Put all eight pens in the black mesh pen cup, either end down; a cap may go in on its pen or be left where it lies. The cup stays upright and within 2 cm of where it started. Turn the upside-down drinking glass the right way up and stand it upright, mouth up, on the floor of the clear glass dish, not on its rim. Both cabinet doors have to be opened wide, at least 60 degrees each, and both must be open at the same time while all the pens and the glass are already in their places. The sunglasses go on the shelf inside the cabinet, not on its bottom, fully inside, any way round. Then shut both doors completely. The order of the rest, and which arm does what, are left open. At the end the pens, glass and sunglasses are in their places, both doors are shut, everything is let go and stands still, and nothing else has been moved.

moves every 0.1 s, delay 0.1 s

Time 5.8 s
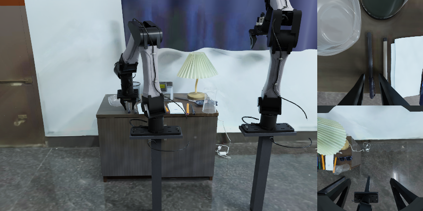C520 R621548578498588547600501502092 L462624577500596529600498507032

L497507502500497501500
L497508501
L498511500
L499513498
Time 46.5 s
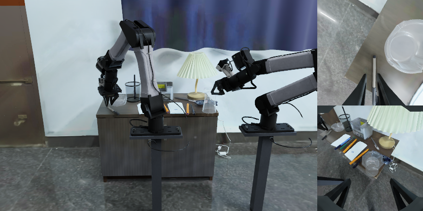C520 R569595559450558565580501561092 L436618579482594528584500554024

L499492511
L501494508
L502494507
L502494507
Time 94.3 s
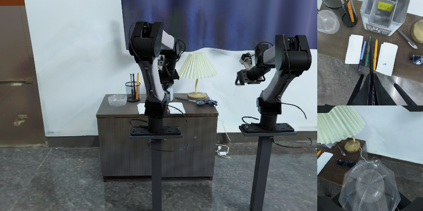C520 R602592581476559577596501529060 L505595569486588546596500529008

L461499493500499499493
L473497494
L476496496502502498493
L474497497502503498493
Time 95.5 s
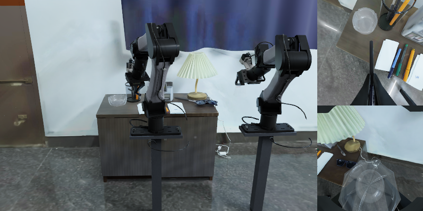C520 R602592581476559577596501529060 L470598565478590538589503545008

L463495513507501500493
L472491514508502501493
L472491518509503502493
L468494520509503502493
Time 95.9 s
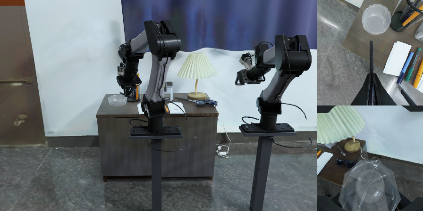C520 R602592581476559577596501529060 L460601564478591535587502549008

L460498519508501502493
L469495518508501502493
L474500520509502503493
L475507521508502503493
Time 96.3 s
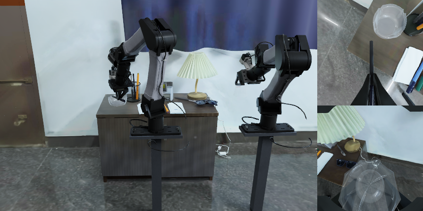C520 R602592581476559577596501529060 L451605564478592533586502552008

L470516520507500502493
L475524518506500501493
L481527518507501502493
L488518517507502502493
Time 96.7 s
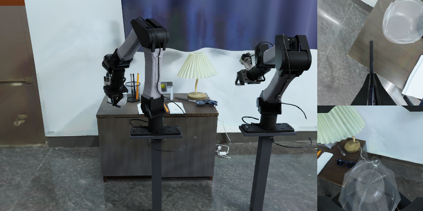C520 R602592581476559577596501529060 L444614566478593531584502554008

L494518513507502502493
L496517511507502502493
L497516510507502502493
L498514509506502501493
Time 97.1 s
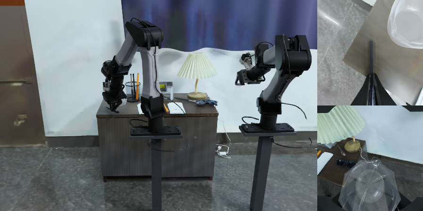C520 R602592581476559577596501529060 L442622568477592532584502554008

L500508507505502500493
L503506503503502499493
L505505500502502498514
L506505500502502498514
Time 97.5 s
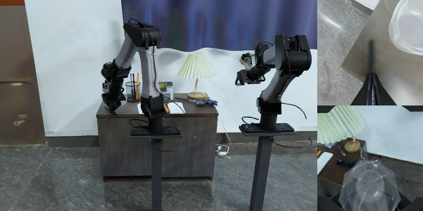C520 R602592581476559577596501529060 L440624570475590535584502554009

L506504500502502498523
L506503500502502498513
L506498500502502497507
L507492499501502497500
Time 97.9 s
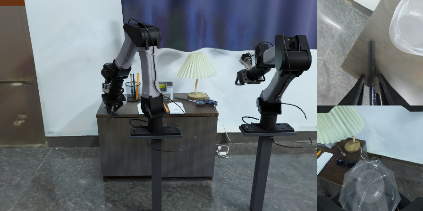C520 R602592581476559577596501529060 L440624570474590536584502554032

L503485505500502497500
L499477511499502497500
L494475519499502497500
L490477523
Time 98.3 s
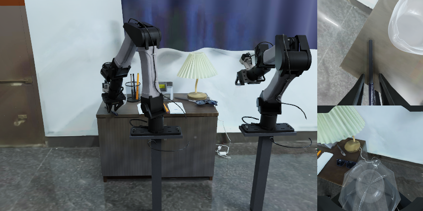C520 R602592581476559577596501529060 L440622571477591535584501554033

L492486520499501498500
L498493515498501497500
L499493514498501497500
L498491514
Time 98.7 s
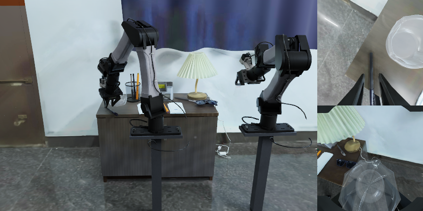C520 R602592581476559577596501529060 L437619576478591534585501553033

L497490514
L497490513
L496490513500500499500
L497491512
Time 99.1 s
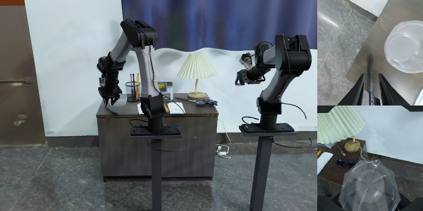C520 R602592581476559577596501529060 L436618578479592533585500553033

L498491510
L500492508
L500492507
L499492507
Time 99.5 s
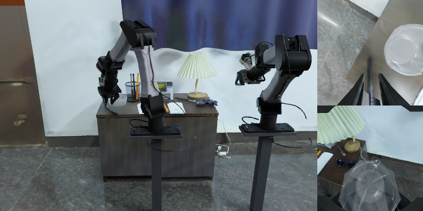C520 R602592581476559577596501529060 L435618579480592532585500553033

L499492507
L499492507
L499493507
L500496504
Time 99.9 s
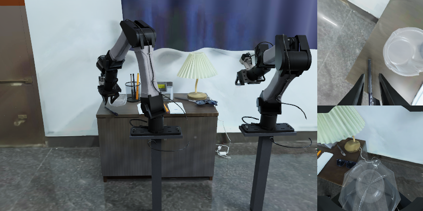C520 R602592581476559577596501529060 L435617581480592533585500553033

hold
hold
hold
hold
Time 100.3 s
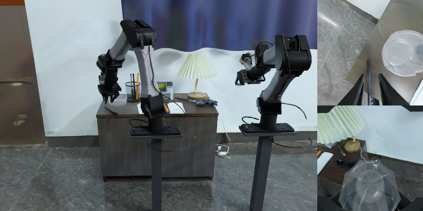C520 R602592581476559577596501529060 L435616581480592533585500553033

hold
L498503499
L497507499500499500500
L496515498
L494521497
L494524498
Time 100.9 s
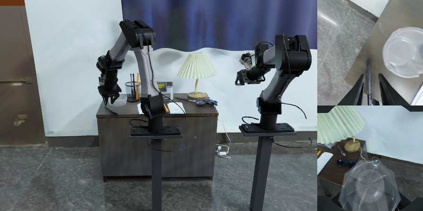C520 R602592581476559577596501529060 L435618581481593532585499553033

L496526498
L497523497
L497518498
L497513497
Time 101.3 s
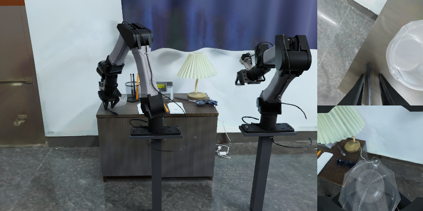C520 R602592581476559577596501529060 L435624582481593532585499553033

L499513494
L501512492499499500492
L502510491499499499492
L503509491498499499470
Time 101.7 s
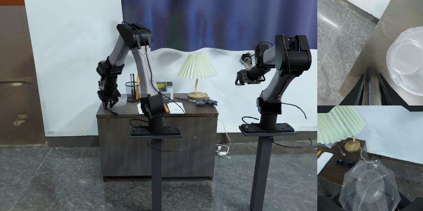C520 R602592581476559577596501529060 L433624583478591534585500553028

L504508490498499498474
L506508491498500498491
L506508491498500498493
L506508491498500498493
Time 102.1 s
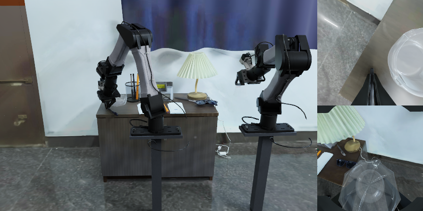C520 R602592581476559577596501529060 L433624583478591535584501553007

L506508491498500498493
L506507491498500498493
L506507491498500498493
L507496490498500498493
L508486488498500498493
L508472487501501499493
L508457487504501501493
L506447491513503506493
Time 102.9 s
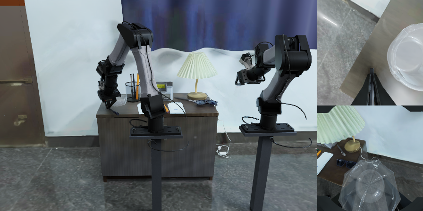C520 R602592581476559577596501529060 L434622581479592533584500554007

L507446494519505509493
L510451500522507511493
L509451511525509514493
L510448522528510516493
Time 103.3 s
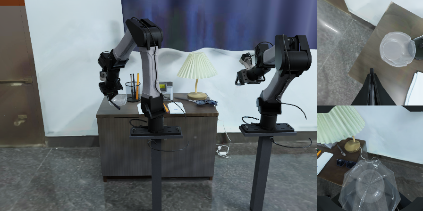C520 R602592581476559577596501529060 L437610578475585546585497552007

L511444529529510517493
L513442533530510518493
L516440536531510518493
L517439535532509517493
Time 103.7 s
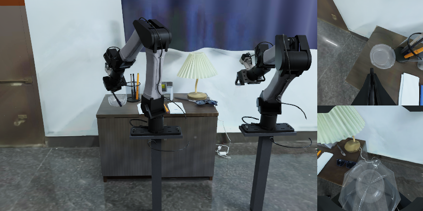C520 R602592581476559577596501529060 L442600583471571565590496544007

L516437534533508517493
L517434535534508517493
L519432535535508518493
L521430535536508518493
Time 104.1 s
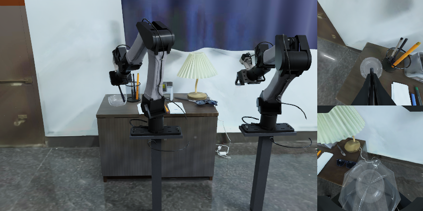C520 R602592581476559577596501529060 L448592592471551581593497536007

L521428534536508518493
L520428533536507517493
L520433531535505517493
L517442523530504514493
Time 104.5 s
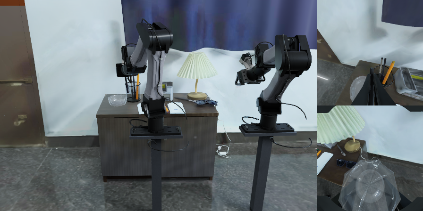C520 R602592581476559577596501529060 L456578603476524594597501525007

L513447516527502512493
L504455506522499509493
L500463501517498507493
L498470497513498505493
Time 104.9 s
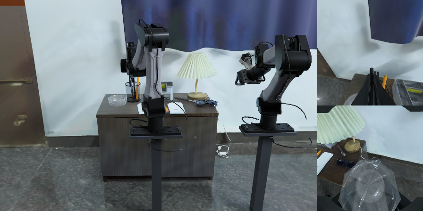C520 R602592581476559577596501529060 L461571610480506598598504520007

L498475496510498504493
L498479496508498503493
L498481496507498503493
L499482496507498503493
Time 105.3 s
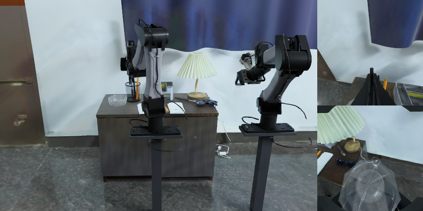C520 R602592581476559577596501529060 L461568610479501598598505521007

L499485497506498502493
L500489497504499501493
L501493498
L502496498
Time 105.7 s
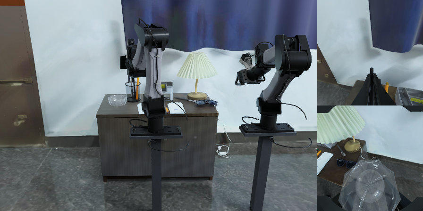C520 R602592581476559577596501529060 L460565610477496597597506523007

L502497498
L502498499
hold
hold
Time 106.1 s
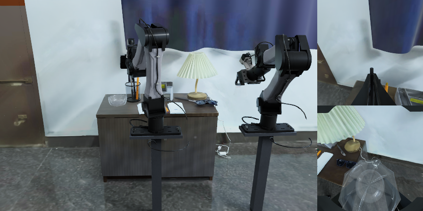C520 R602592581476559577596501529060 L460564609477495597597506523007

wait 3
L499501509499500500509
L499502517
L497504532
L494507545
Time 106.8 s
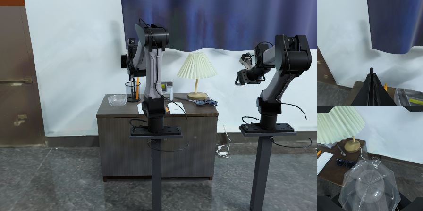C520 R602592581476559577596501529060 L461563611478494597597506522008

L493508536
L494511528
L493513522
L492517519
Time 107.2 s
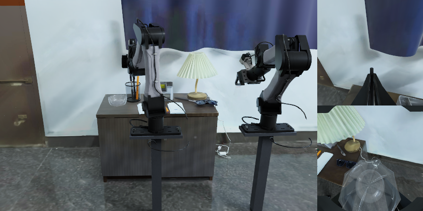C520 R602592581476559577596501529060 L461566620478496598597505522008

L492521513
L493521508
L493523505502499502500
L493530504
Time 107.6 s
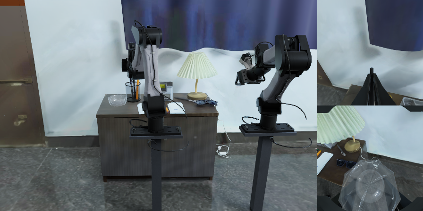C520 R602592581476559577596501529060 L460572623478496598597505522008

L493538503
L494540501
L495538500
L496529499
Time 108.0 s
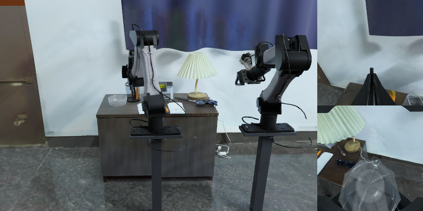C520 R602592581476559577596501529060 L460581624478496598597505522008

L496523498
L496517498501500501514
L496515498500500501513
L496515499499500500508
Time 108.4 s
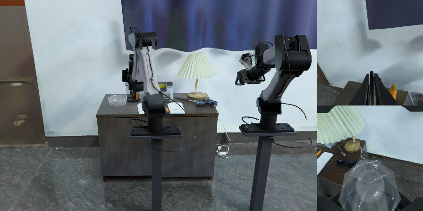C520 R602592581476559577596501529060 L460585624479493597597505522017

L495516499
L496517496496499500500
L497517492496499499500
L501510480495499499500
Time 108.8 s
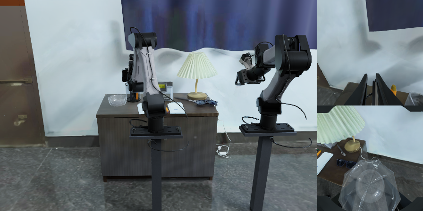C520 R602592581476559577596501529060 L460585624478492597597505522021

L505499469496500500500
L505490472
L512476476497500500500
L521477480491501498500
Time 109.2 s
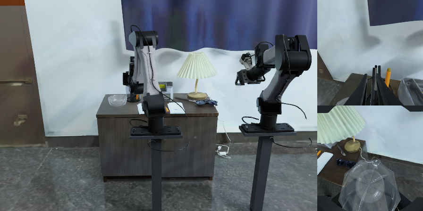C520 R602592581476559577596501529060 L462586615477497597597505523021

L521487483488501497500
L527500485481501495500
L530520484473500492500
L524529486473500492500
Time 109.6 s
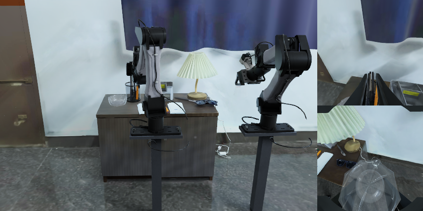C520 R602592581476559577596501529060 L469574610480500598598505520021

L525536483472499492500
L525546482469498491500
L523540485473499493500
L523535483475499493500
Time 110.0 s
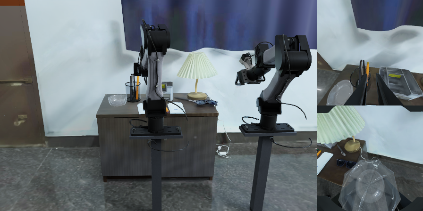C520 R602592581476559577596501529060 L480579605483522596599502517021

L522532483475498493500
L519523488480498494500
L521520487480498494500
L522522485478497493500
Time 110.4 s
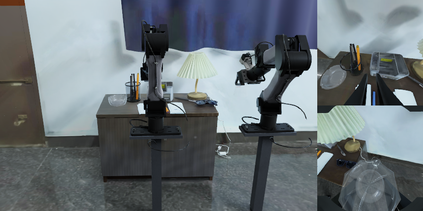C520 R602592581476559577596501529060 L488589600486543589599500515021

L519517487482498494500
L519520485481498494500
L520525483479498494500
L519521486481498495500
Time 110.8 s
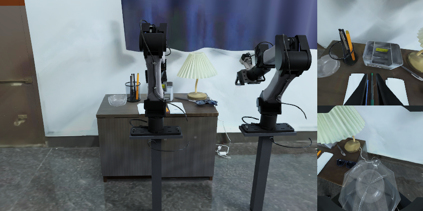C520 R602592581476559577596501529060 L495595597490559580599496515021

L518527487479499495500
L514533487478498495500
L513532487479499495500
L512529488480500495500
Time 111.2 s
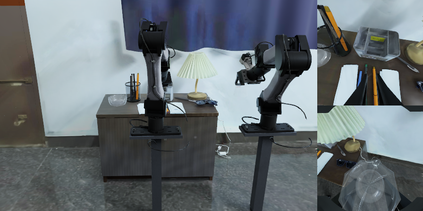C520 R602592581476559577596501529060 L501602594493572569599494516021

L510524491482500495500
L510521493484501495500
L510519493485501495500
L509517492487502495500
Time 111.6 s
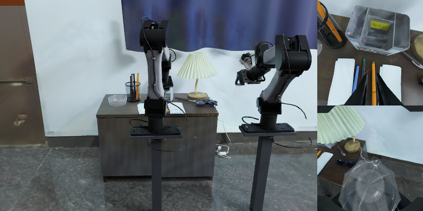C520 R602592581476559577596501529060 L502609592495580559598493518021

L507512493489502496500
L506511494490502496500
L505511495489501496500
L505513496489501496500
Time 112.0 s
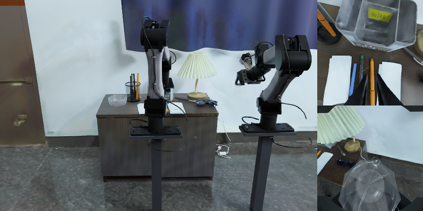C520 R602592581476559577596501529060 L504612591498584554598491518021

L504514494488501497500
L503511493490501497500
L502508494492501498500
L501505495493501498500
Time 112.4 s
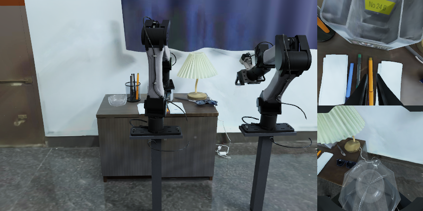C520 R602592581476559577596501529060 L505614591500587550598491517021

L501504495494500498500
L500504495494500499500
L500504495494500499500
L500504496494500499500
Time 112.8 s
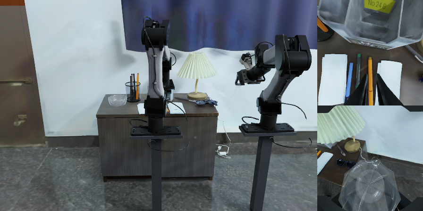C520 R602592581476559577596501529060 L505614591500588548598490517021

L500504496495500499500
L500503496497500500500
L500502497
hold
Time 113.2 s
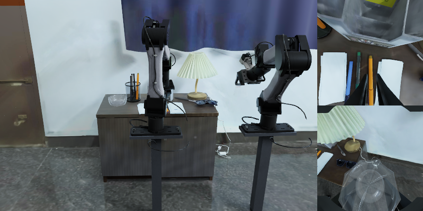C520 R602592581476559577596501529060 L505615590501590544598490518021

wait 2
L500504501
L501508501
L501516502
L501521503
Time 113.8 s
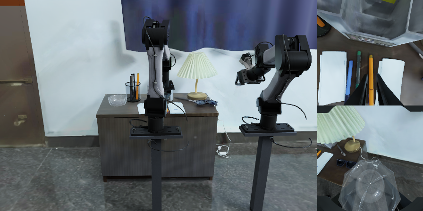C520 R602592581476559577596501529060 L505616590501590543598491518021

L501525502
L500526501
L500521502503500500500
L500515504504500500500
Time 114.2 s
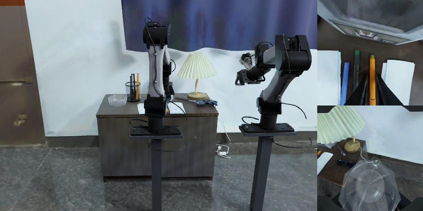C520 R602592581476559577596501529060 L505623590501591542598491518021

L501512501
L500512496
L500511493499500500496
L499509492
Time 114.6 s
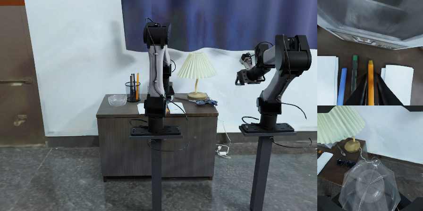C520 R602592581476559577596501529060 L506624592501589546598490518020

L499508491498500500487
L500507492498501500489
L500507492498501500495
L500507492
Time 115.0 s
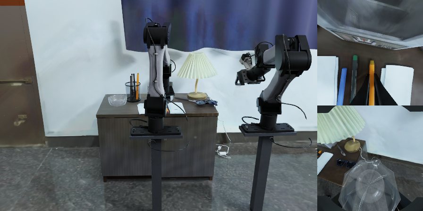C520 R602592581476559577596501529060 L506624592501589546598490518010

L500507492
L500507492
L500506492
L500506492
L500495490
